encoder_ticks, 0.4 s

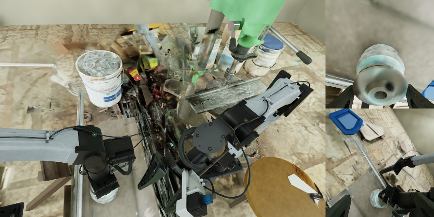R joints 110 59 57 -29 0 -45, -116 -82 281, -29 81 -51, 53 58 61, 91. L joints -87 110 84 -64 0 -14, 21 42 80, 0 0 -100, -95 -31 0, 75. Camera -229 -3 739, 59 -27 -76, -28 -95 13
3300,2719,2694,1720,2051,1531,91,1061,3304,3004,1325,2048,1883,75

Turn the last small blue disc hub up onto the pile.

3300,2719,2694,1720,2051,1531,92,1064,3304,2995,1327,2049,1884,64
